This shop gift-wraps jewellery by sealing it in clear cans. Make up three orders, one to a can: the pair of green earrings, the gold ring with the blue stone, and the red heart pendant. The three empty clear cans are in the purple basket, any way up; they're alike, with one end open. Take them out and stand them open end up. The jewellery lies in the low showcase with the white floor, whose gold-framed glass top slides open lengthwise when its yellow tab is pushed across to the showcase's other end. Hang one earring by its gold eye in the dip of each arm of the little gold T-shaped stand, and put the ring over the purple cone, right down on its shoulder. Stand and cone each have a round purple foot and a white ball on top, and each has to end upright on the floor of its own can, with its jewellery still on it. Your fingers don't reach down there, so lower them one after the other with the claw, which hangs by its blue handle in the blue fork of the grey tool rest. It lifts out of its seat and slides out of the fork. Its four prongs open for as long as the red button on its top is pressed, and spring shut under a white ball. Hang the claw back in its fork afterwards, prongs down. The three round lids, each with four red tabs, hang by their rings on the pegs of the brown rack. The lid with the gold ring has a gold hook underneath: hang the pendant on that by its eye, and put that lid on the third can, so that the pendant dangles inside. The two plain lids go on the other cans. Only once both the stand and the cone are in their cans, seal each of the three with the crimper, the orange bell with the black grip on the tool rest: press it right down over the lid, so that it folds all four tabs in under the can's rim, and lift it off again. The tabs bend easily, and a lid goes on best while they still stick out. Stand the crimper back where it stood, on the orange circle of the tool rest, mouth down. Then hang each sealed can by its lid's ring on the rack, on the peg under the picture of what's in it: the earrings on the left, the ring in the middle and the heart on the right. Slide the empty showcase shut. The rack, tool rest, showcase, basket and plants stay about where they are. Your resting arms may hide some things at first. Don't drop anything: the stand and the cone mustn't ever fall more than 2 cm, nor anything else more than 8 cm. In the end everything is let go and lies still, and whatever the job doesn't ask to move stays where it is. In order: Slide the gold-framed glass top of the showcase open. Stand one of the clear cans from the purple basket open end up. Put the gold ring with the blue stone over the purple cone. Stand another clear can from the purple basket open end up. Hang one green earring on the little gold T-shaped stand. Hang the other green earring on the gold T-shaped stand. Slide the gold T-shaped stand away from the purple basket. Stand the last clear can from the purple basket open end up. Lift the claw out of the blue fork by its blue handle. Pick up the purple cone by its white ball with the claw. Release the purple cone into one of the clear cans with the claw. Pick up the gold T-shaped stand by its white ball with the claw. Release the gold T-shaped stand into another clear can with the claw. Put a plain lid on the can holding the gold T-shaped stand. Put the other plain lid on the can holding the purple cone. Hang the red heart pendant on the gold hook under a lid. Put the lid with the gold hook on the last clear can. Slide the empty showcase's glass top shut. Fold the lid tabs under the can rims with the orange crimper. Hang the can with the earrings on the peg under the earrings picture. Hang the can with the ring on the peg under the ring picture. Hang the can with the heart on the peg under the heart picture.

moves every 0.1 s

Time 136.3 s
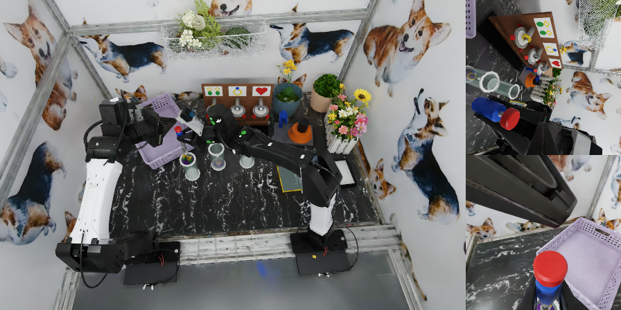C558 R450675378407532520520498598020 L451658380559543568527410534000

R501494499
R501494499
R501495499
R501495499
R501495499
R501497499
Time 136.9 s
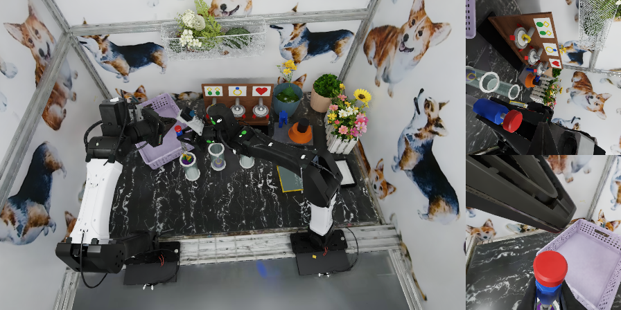C558 R450674378407531520520498598020 L451658380559543568527410534000

hold
hold
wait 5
R499503500 L499502501
R499506500 L498504501
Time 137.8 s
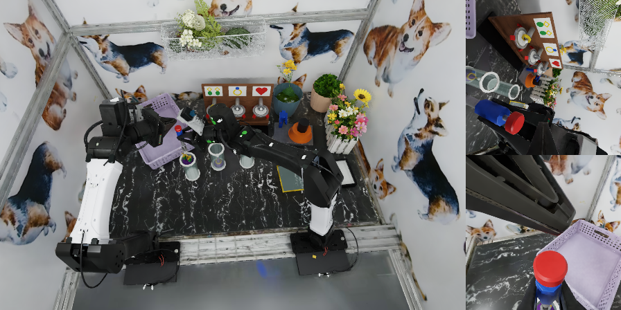C558 R450674378407531520520497598020 L451658380559543568527410534000

R499511500 L497508502
R499515501 L497510503
R499517501 L496510504
R498516502 L496509504
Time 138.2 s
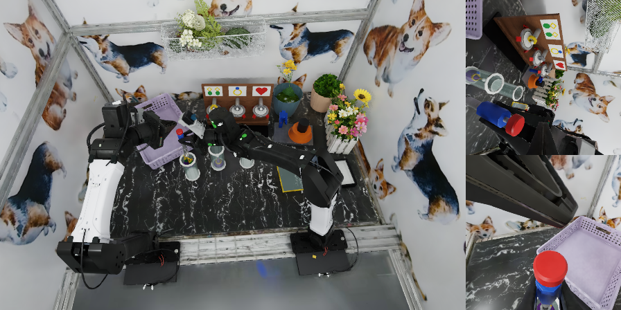C558 R450679378407532520520498598020 L450663381558545568527411536000

R497518502 L496511504
R497520502 L497513503
R496526502 L497517503
R496532503 L497519503503502499500
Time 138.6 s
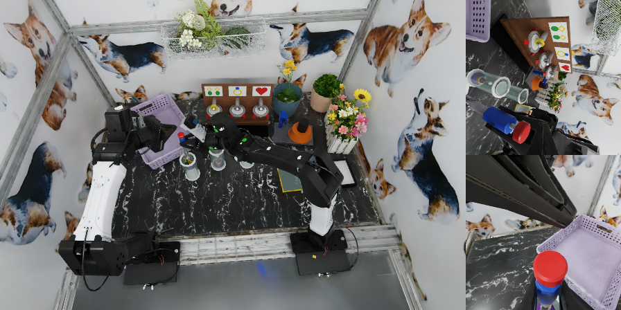C558 R451683377407530520520497598020 L448669381558545568526411537000

R495537504 L497520503503502499500
R494541505 L497520504503502499500
R494541505 L500516503504502500500
R495538504 L503513502504502500500
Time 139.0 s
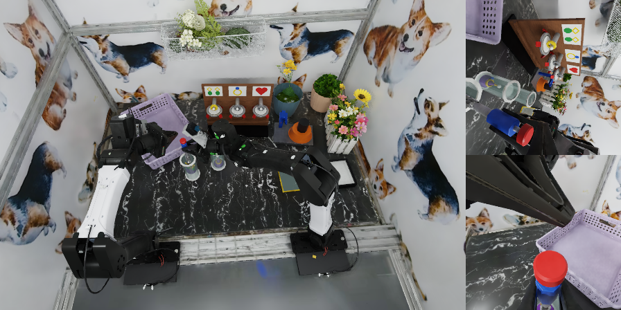C558 R451692378407530520520497598020 L447679382558546567526411538000

R495530504 L505509499504502500500
R495523504 L507507498504502500500
R496521505 L508507497504501500500
R497522504 L508509497
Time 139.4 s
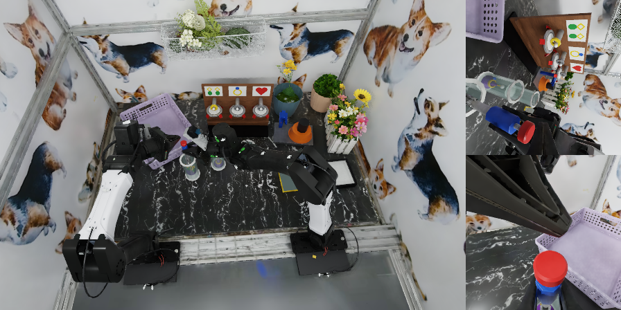C558 R450695378406529520520497598020 L449683380559545568527410535000

R497524504 L506510498
R497524503499500497490 L504511499
R497522503498500497490 L504513500
R497520503498500497490 L504514500
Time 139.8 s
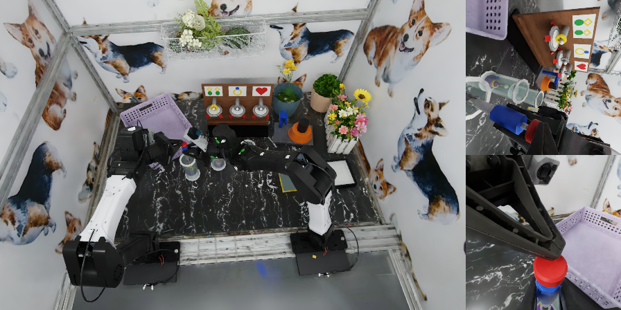C558 R450697378406529520520497598020 L451687379559544568528410534000

R497518503499500497490 L503514500
R497516503 L502516500
R497513502 L501518499
R497510502 L501519499497500499500
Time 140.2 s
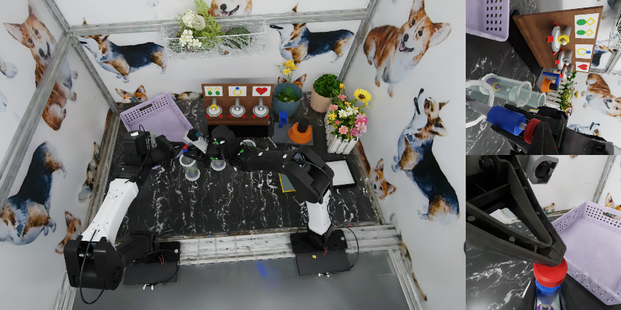C558 R450701378407531520520498598020 L451691379558542570527409532000

R498504502 L501516499497500499500
R499500502 L501514499497500499500
R499497502 L501511499496500499500
R499497501 L501510498496500499500
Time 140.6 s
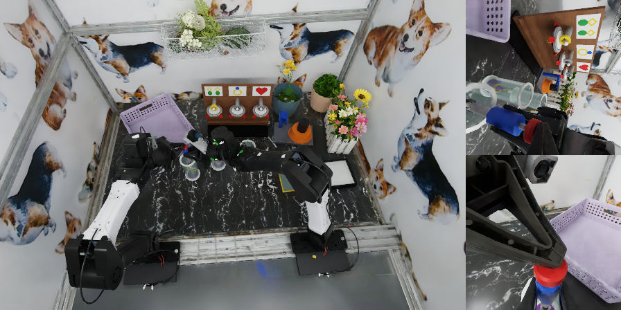C558 R450702378407532520520498598020 L451693380558541570527409530000

R499497501 L501510498495500500500
R499497501 L501510498495500500500
R499497501 L501510498495500500500
R499497501 L501511498495500500500
R499497501 L501510498495500500500
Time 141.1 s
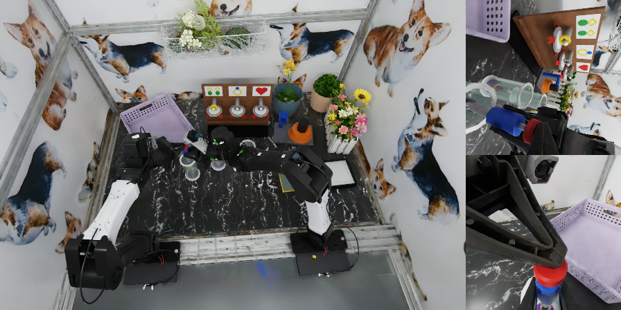C558 R450702378407532520520497598020 L451693380558541570527409530000

R499497501 L501510498495500500500
R499496501 L501509498496500500500
R499495501 L500508497496500500500
R499494500 L500506497497500500500
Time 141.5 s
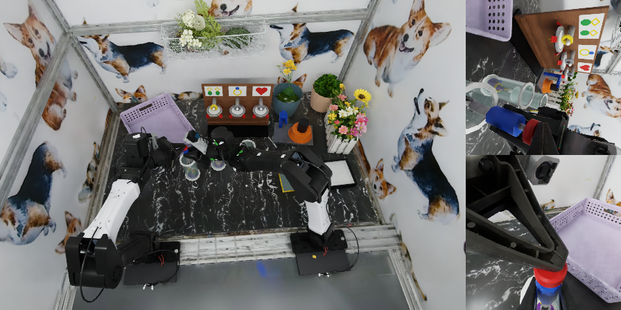C558 R450703378408533520520498598020 L451694380559541570526409532000

R499494500 L500506497
R499495501 L500506498
R500495501 L500505498
R499495501 L499503499
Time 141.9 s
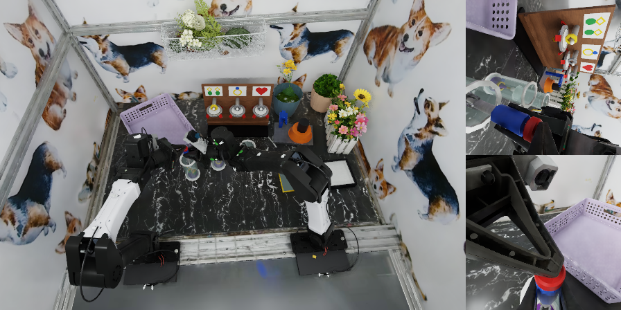C558 R450703378408532520520497598020 L451695379559543569526410534000

R499496500
R500496500
R500497500
R500497500
R499497499
R499496499 L499498500
R499495499 L499497499
R498495498 L499496499
R498492498 L499494498
R498490497 L499492498
R498487497 L499488498
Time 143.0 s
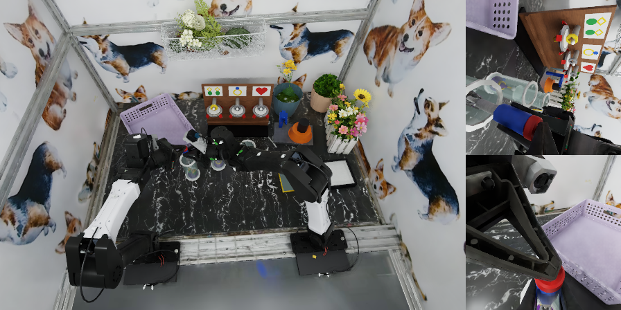C558 R449702379407532520520497598020 L451695379559543569526410534000

R499485498 L499486499
R499483497 L500484499
R500483497 L500484499
R501483496 L500484499
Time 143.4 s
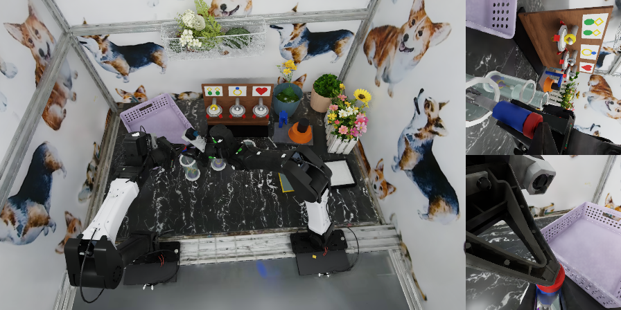C558 R449700379407532520520497598020 L451693379558544568526410535000

R502482496 L500483499
R503482496 L500479500
R504482495 L500477501
R505484495 L500474502
